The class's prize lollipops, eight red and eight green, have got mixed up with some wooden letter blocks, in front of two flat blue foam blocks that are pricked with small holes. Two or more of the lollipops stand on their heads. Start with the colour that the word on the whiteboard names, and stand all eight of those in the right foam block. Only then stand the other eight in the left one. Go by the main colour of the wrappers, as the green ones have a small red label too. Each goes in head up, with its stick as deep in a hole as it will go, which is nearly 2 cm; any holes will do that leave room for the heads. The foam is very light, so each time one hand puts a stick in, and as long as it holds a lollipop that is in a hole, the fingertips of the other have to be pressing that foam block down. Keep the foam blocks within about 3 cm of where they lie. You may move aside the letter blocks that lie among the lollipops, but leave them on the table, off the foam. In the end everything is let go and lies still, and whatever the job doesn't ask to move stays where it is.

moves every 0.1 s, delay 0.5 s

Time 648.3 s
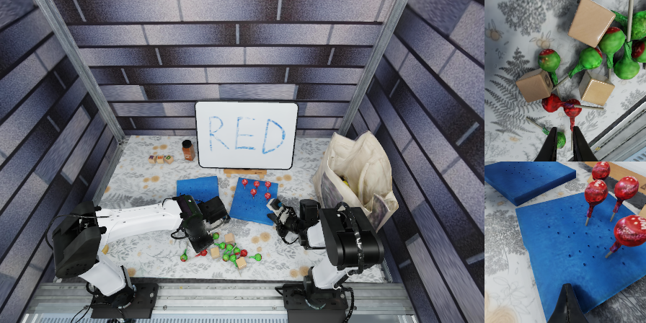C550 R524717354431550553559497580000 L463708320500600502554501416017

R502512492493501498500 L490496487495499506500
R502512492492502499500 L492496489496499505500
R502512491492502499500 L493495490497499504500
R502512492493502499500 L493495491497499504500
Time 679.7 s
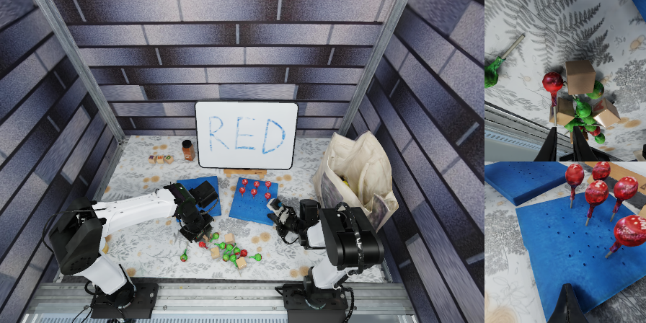C550 R524717354431550553560497580000 L465706324521597487567496574018

R502512491492501499500
R502512491492501499500
R502512491492501499500 L501509500
R502512491492501499500 L502516500
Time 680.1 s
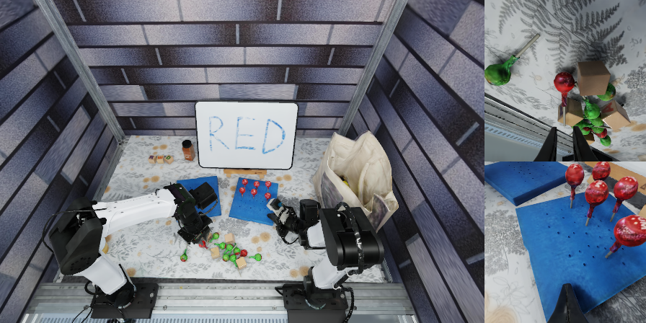C550 R524717354431550553560497580000 L464707322519597483567500574018

R501512491492501499500 L503518501
R501512491492501499500 L507517503
R502512491492501499500 L508516503
R502512491492501499500 L508515503
R501512491492501499500 L508513502
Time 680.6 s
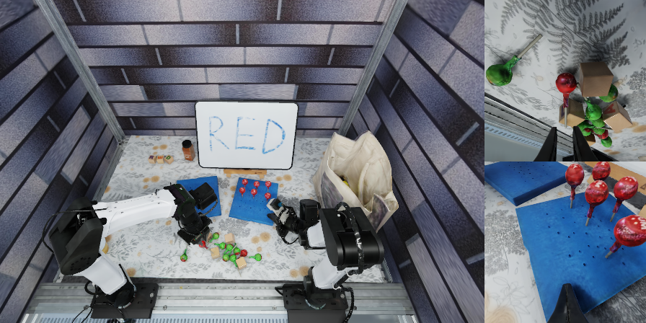C550 R524717354431550553560497580000 L463708322518597483567501575018

R501512491492501499500 L508511503
R502512491492501499500 L507510502
R502512491492501499500 L507510501
R502512491492501499500 L507511500
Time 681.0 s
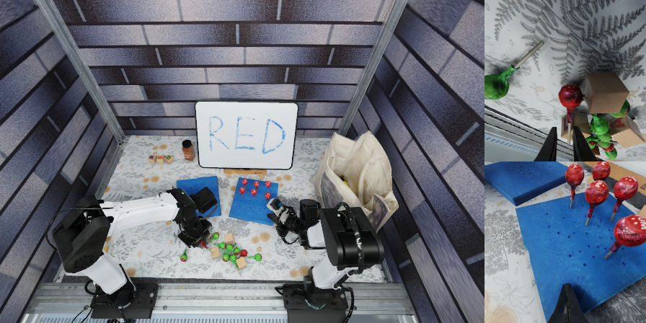C550 R524717354431550553560497580000 L463713321518597482566502575018

R502512491492501499500 L507509500
R501512491492501499500 L506506500
R501512491492501499500 L506503501
R502512491492501499500 L505503500
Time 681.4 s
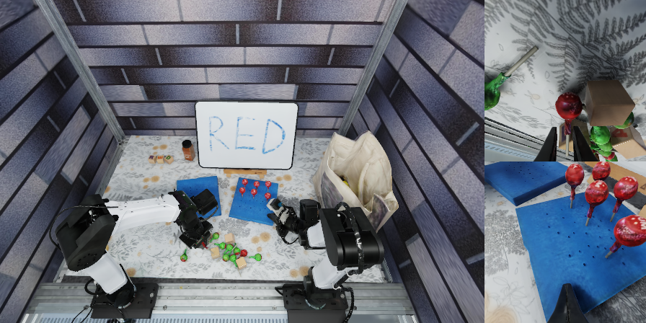C550 R524717354431550553560497580000 L463716322518597483566501575018

R502512491492501499500 L505503500
R501512491492501499500 L505503500
R501512491492501499500 L504502500
R502512491492501499500 L503501500501501500483
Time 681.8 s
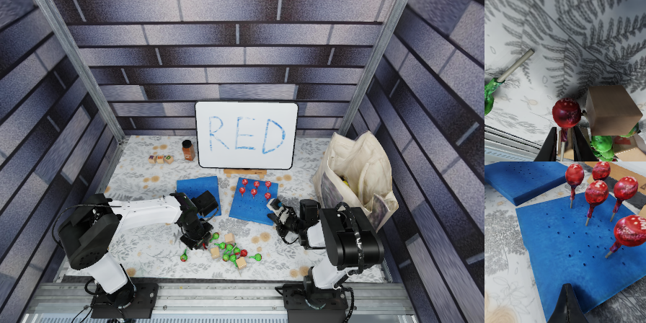C550 R524717354431550553560497580000 L463718322519597483565501576018

R502512492492501499500 L502500501501501500483
R501512491492501499500 L501500501501500500495
R501512491492501499500
R502512491492501499500
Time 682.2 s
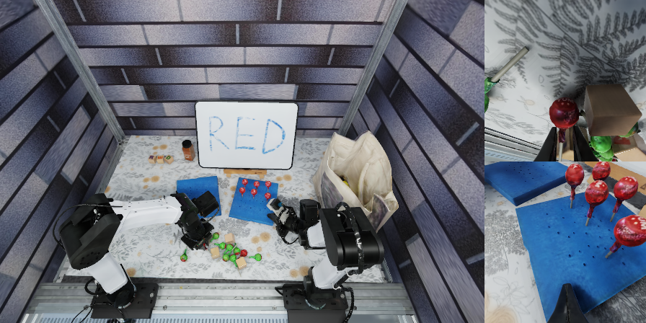C550 R524717354431550553560497580000 L464718322519597484566500575018

R502512491492501499500
R501512491492501499500
R501512491492501499500
R501512491492501499500
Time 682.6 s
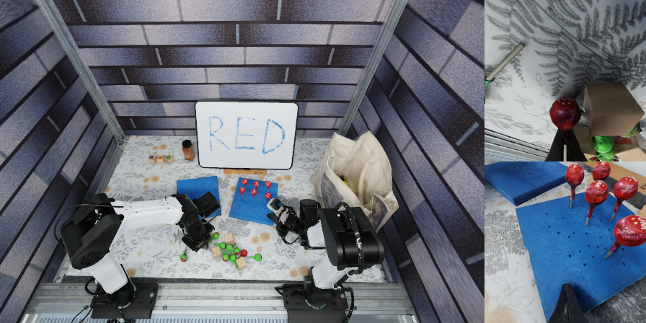C550 R524717354431550553560497580000 L465718321519597484567500575005

R502512491492501499500
R502512492492501499500
R502512491492501499500
R501512491492501499500
R501512491492501499500
R502512491492501499500
R502512491492501499500
R502512491492501499500
R501512491492501499500
R501512491492501499500
R502512491492501499500 L500494500
R502512491492501499500 L500488500
R502512491492501499500 L496474501501501501497
R501512491492501499500 L494461503502503501497
R501512491492501499500 L481459507507507502497
R502512491492501499500 L467465508510512504497
R502512491492501499500 L466479504508511506497
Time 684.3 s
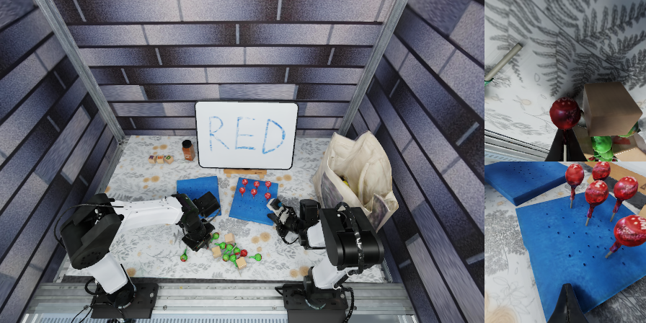C550 R524717354431550553560497580000 L465718322519597484566499575005

R501512491492501499500 L460489505509513508497
R501512491492501499500 L455496505510516510497
R502512491492501499500 L451498506512519511497
R502512491492501499500 L453497509514521511497
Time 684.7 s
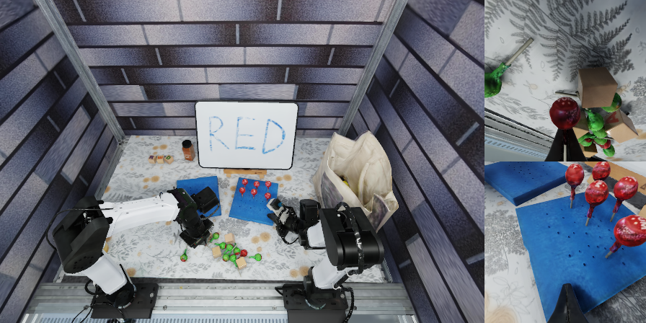C550 R524717354431550553560497580000 L463710322518598487568498573005

R501512491492501499500 L458500510516522511497
R502512491492501499500 L462504510516522512497
R502512491492501499500 L469509511516521511497
R501512491492501499500 L477511514517520510497
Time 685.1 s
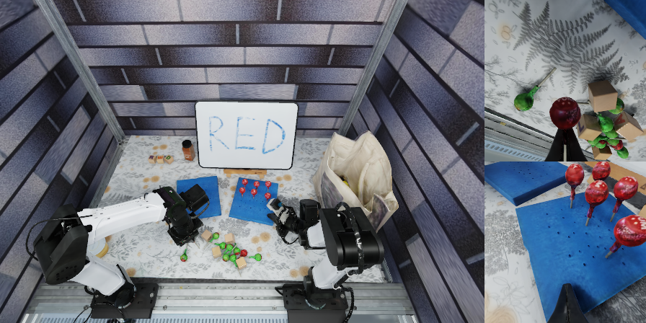C550 R524717354431550553560497580000 L452707324510599494576496564005

R501512491492501499500 L485514514514515507497
R502512491492501499500 L493514514511511504497
R502512491492501499500 L499513513509507501497
R501512491492501499500 L502509512507505500497
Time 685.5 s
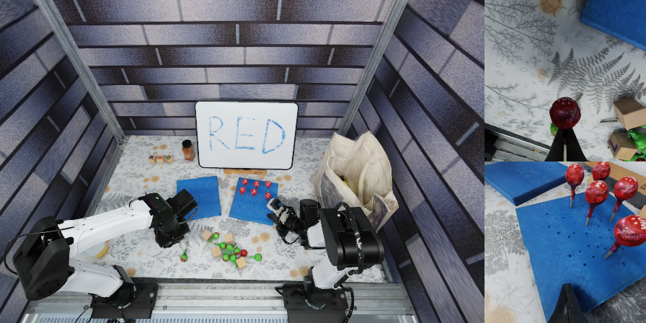C550 R524717354431550553560497580000 L440708324499600506588498548005

R501512491492501499500 L502508509505504500497
R502512491492501499500 L503507508504503500497
R502512492492501499500 L502508506503503500497
R501512491492501499500 L501509505503503500497
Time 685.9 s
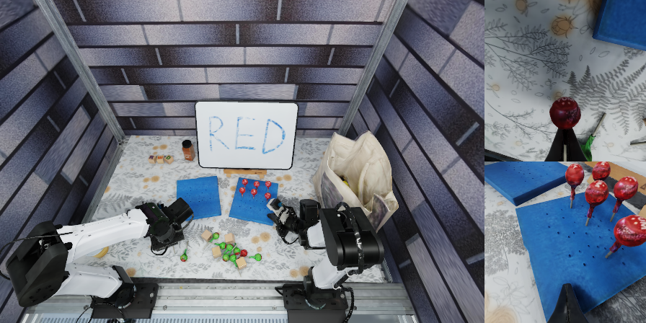C550 R524717354431550553560497580000 L434714325492599515593502537005

R501512491492501499500 L501507505503503500497
R502512491492501499500 L501506505503502500497
R502512491492501499500 L501505505503502500497
R502512491492501499500 L501504505502502500497
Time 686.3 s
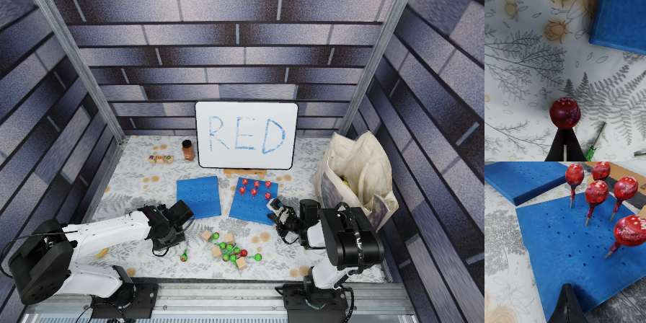C550 R524717354431550553560497580000 L434717327492598518593501536005

R501512491492501499500 L500502504502502500497
R501512491492501499500 L500500504502502500497
R502512491492501499500 L500500504502502500497
R502512491492501499500 L500500503502502500532
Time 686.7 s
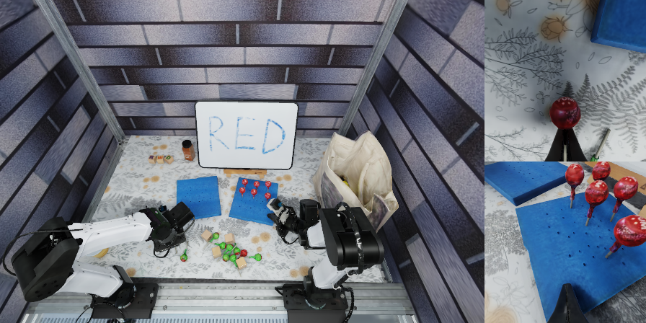C550 R524717354431550553560497580000 L434720327493598518594501535005

R502512491492501499500 L499500503502502500532
R502512491492501499500 L499499503502502501521
R501512491492501499500 L499499502
R501512491492501499500 L500498502
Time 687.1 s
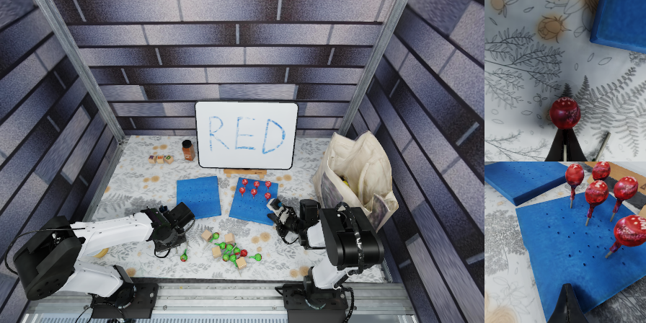C550 R524717354431550553560497580000 L435721327493598519594500535005

R502512491492501499500 L500498501
R502512491492501499500 L501499501
R501512491492501499500
R502512491492501499500
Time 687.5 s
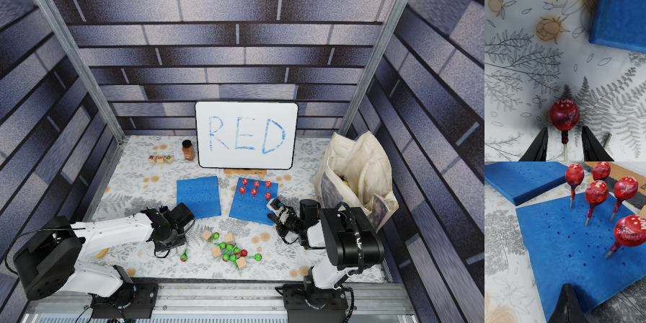C550 R524717354431550553560497580000 L434721327493598519594500533035

R502512491492501499500
R502512491492501499500
R501512491492501499500
R501512491492501499500
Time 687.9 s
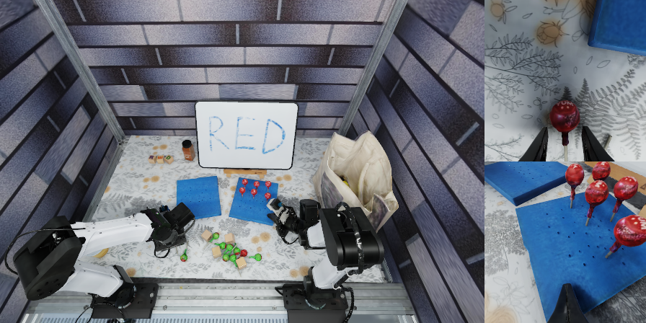C550 R524717354431550553560497580000 L434721328492598521594501533035

R502512491492501499500
R502512491492501499500
R501512491492501499500
R501512491492501499500
R502512491492501499500
R502512491492501499500
R502512491492501499500 L501494499
R501512491492501499500 L501489499
R501512491492501499500 L501479499498500499500
R501512491492501499500 L500472500497499499500
R502512491492501499500 L497473504491499498500
R502512491492501499500 L494478505486500497500
R502512491492501499500 L491488504483500497500
R501512491492501499500 L493497499483502498500
R502512491492501499500 L495502496484503498500
R502512491492501499500 L496502497485503497500
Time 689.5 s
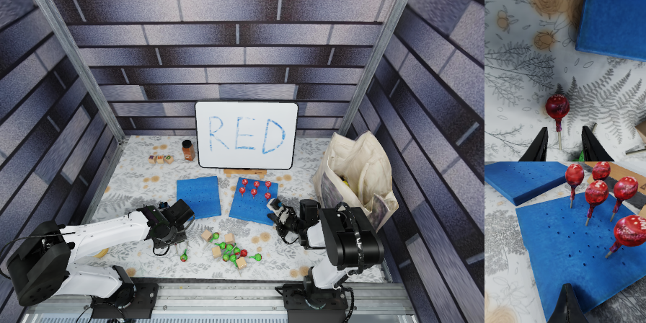C550 R524717354431550553560497580000 L436714329495597522595498532035

R501512491492501499500 L498501498489503497500
R501512491492501499500 L499500499490502496500
R502512491492501499500 L500500500490502496500
R502512491492501499500 L500500500491501497500
